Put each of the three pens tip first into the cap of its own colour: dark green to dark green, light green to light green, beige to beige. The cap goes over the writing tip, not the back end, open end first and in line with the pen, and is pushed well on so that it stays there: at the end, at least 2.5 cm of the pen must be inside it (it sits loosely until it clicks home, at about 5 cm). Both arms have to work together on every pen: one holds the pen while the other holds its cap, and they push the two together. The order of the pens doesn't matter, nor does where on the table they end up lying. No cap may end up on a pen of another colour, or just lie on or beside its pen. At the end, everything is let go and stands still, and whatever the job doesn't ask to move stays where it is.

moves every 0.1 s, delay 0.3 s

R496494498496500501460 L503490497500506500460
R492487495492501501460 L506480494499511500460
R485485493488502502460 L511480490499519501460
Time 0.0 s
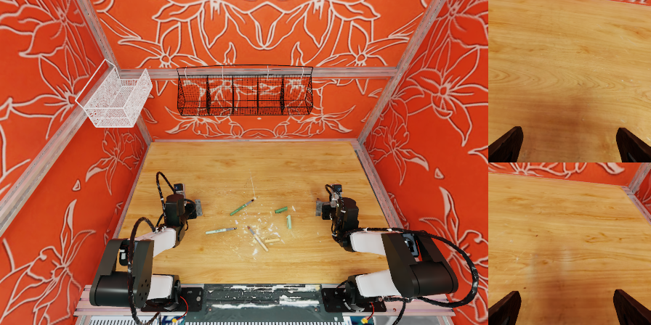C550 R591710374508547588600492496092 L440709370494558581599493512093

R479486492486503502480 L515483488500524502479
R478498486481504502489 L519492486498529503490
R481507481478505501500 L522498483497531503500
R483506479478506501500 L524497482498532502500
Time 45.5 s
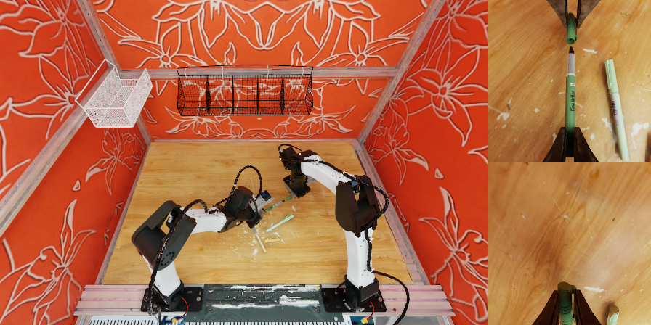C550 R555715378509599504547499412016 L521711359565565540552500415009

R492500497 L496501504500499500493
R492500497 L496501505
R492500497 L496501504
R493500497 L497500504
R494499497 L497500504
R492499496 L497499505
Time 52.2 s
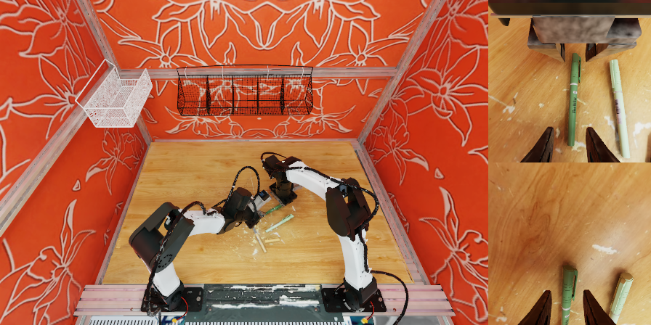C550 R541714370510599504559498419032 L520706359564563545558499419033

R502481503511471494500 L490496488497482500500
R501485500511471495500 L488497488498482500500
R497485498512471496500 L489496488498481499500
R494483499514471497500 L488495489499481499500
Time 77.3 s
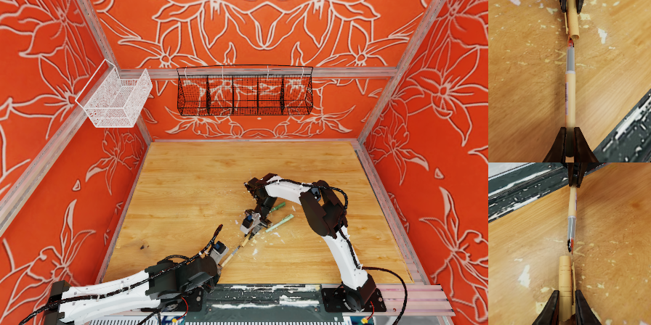C550 R502719333453562438421502562016 L480714305546579540576488436009

R493495494499498503490 L506494502502501497493
R493495494499498503490 L505494503502500497493
R493495495499499503490 L505494503502500497493
R494495495499499503490 L505494503502500497493
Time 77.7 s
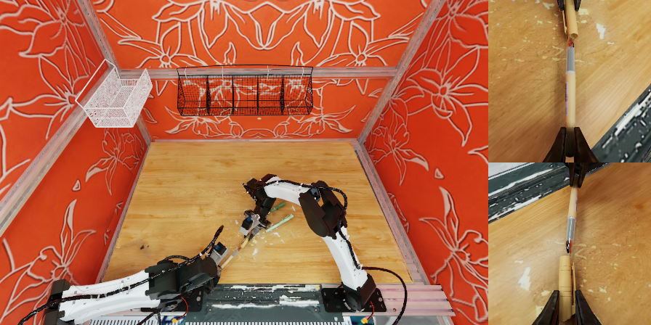C550 R502719332454563437421502561016 L480714304546580539575488435009

R494495496499499503490 L505494504502500497493
R494495496499499503490 L505494504503500497493
R494495496499499503490 L505494504503500497493
R494495496499499503490 L504494504503499497493
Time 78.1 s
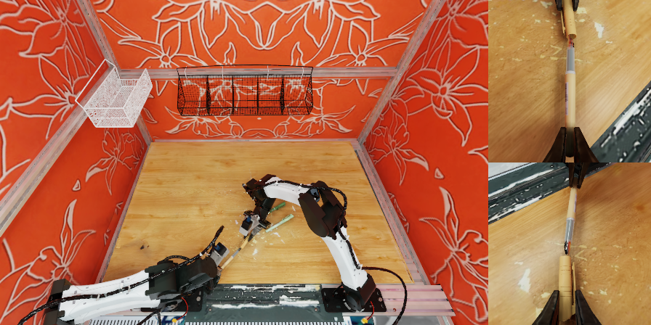C550 R501719332454563437420502560016 L480714304547580538575487435009

R494495497499499503490 L504494504503499497493
R494495497499499503490 L504494504503499497493
R495495497499499503490 L504494505503499497493
R496496499 L504494505503499497493
R497496500 L503494505503499497493
R497496500 L504494504503499497493
R497496500 L504494504503499497493
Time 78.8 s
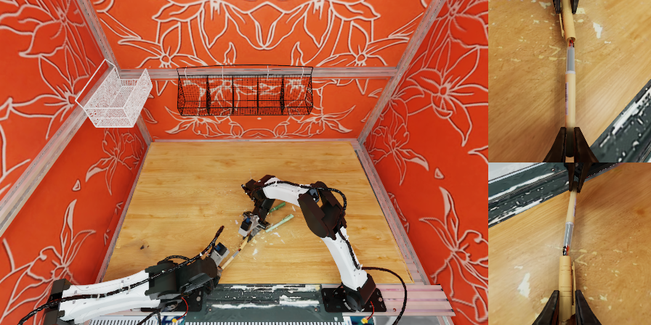C550 R501719331454562436420502560016 L480714304547580538574487434009

R497496500 L504494505503499497493
R497496500 L503494505503499497493
R497496500 L503494505503499497493
R497496500 L504494504503499497493
R497497500 L504495504503499498493
R497497500 L504495504502499498493
R497497500 L503495505503499498493
R494498494500502501490 L506498505503497497493
R490498487499504501490 L510501504503496497493
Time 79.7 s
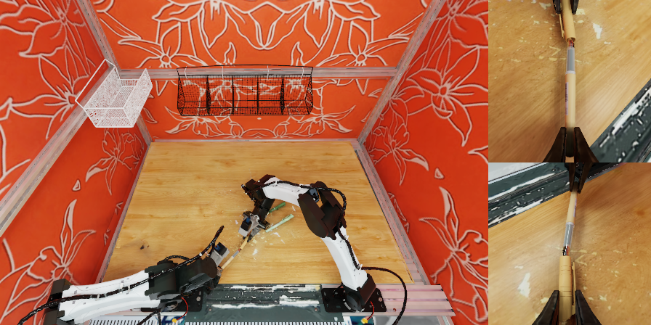C550 R501718331454562436420502559016 L480714304547580538574487434009

R487498482499506502490 L512502506505494496493
R484494481500507503490 L514499509506492494493
R484487486502505504490 L513493513507492492493
R481487483501502505490 L512493513506494493493
R484491485503500503490 L510494511505496495493
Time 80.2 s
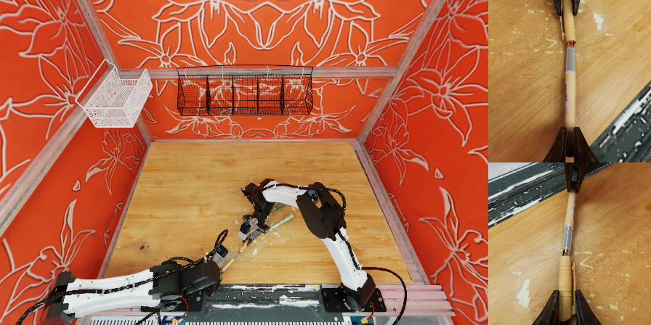C550 R500721328453562438423505564016 L481717303545581538576489436009

R492494493504501503490 L507496509505499497493
R497496499503501503490 L506498508505499497493
R497497499504500502490 L507499508505499496493
R497496499504500502490 L507498508505499496493
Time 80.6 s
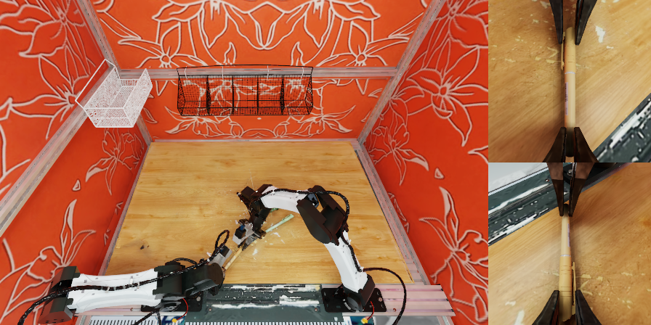C550 R496721323451560437424505564016 L483717304545579541578487439009

R498497501503500503490 L506499507505499496493
R499498502503500503490 L505499506504499497493
R499498502503500503490 L504499506504499497493
R499498502503500503518 L504499506504499497526
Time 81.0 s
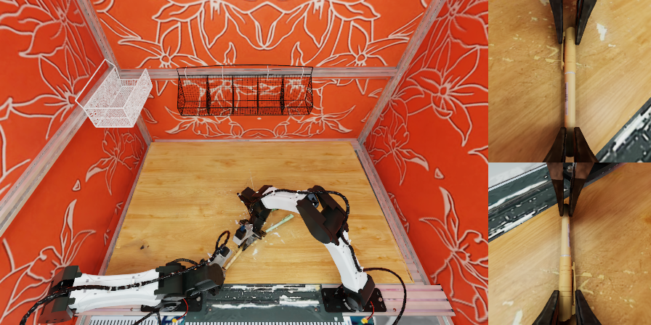C550 R496721324451560437424505565016 L483718305546579542578487439009

R499498502502500503518 L504499506504499497526
R499498502502500503515 L504499505504499497518
R499498503503501502500 L501501503
R500499503503501502500 L498503502
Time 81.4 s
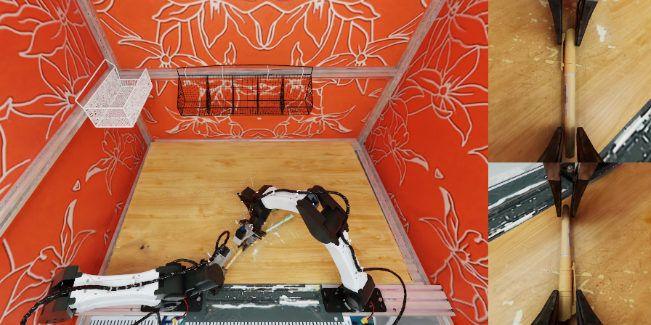C550 R496721323451560437423504564032 L484718305547577543578487439033

R500499504503501501500 L497504501
R500499504503501501500 L497504501
R500499504503501501500 L497503500
R500499504503501501500 L497504500
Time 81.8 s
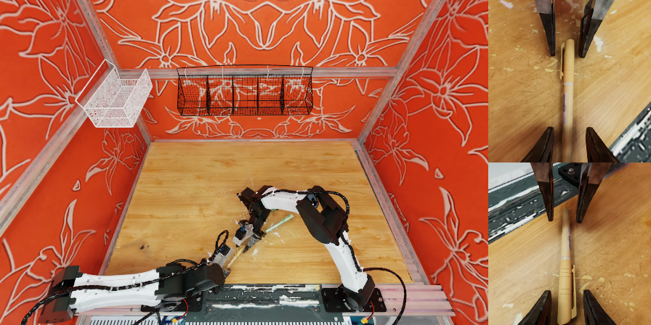C550 R496721323450560437423504564032 L485717306548575545578486440033

R500499505503501501500 L497504500
R500499504503501501500 L497504500
R500499504503501501500 L497504500
R501498504 L497504500
R501498504 L497504500
R501498504 L497504500
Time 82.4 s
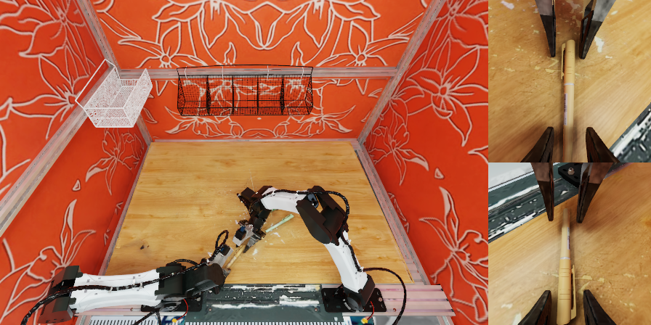C550 R496721323450560437423503564032 L485717306548575545579486440033

R500498504 L497504500
R501498504 L497503500
R501498504 L499502500
R501498504 L499500500
R501498504
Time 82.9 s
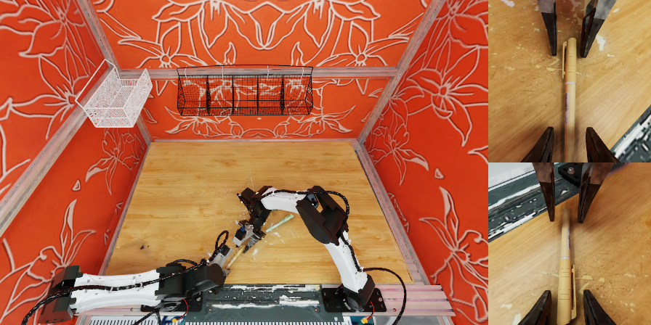C550 R496721323450560437423503564032 L484718306547575545579487440033

R501484505 L499486499
R502470505 L498473498
R507454511 L494456492
R511442518 L490446487
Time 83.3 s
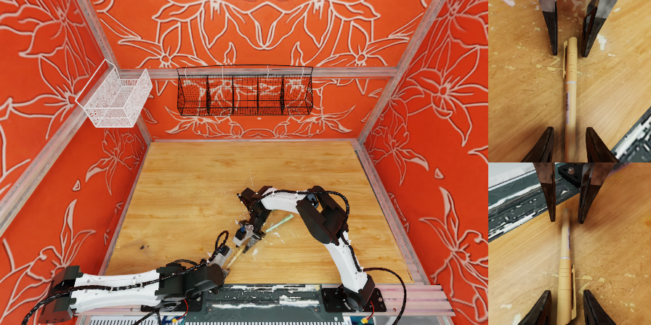C550 R496721323450559437423503564032 L484718306547575546579487440033

R515440524 L481449482
R521444525 L472458482499497505500
R521467516 L472480491500495507500
R517486506499499497500 L476496500500493506500
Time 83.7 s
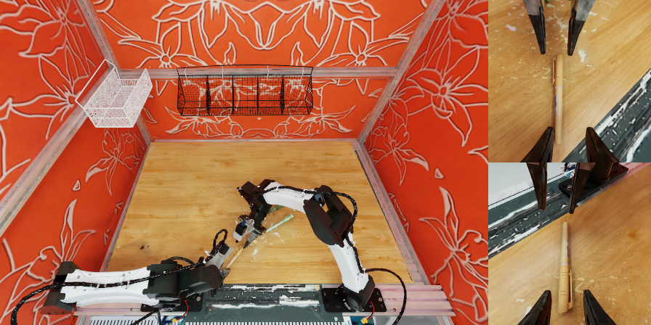C550 R496707327448559439424500565032 L485701302553572544575483436033

R513500500499498497500 L480509507501492506500
R509504501501498497500 L485510504501494505500
R507507502 L489511502501497504500
R507507502 L491508502501498503500
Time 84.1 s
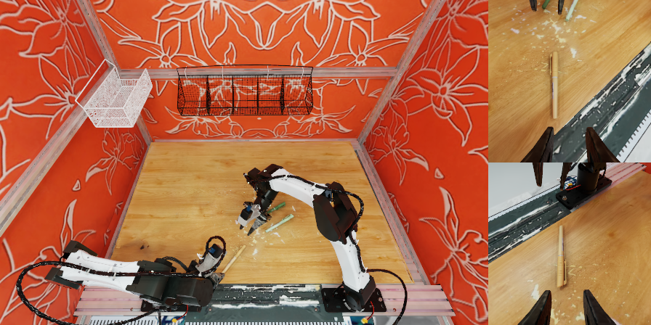C550 R500700331447559439424500565032 L480696298551574543576485437033

R507507502 L492505503501498503500
R506507502 L494502503501498502500
R506506502 L494502503501499502500
R506506502 L494502503502499503500
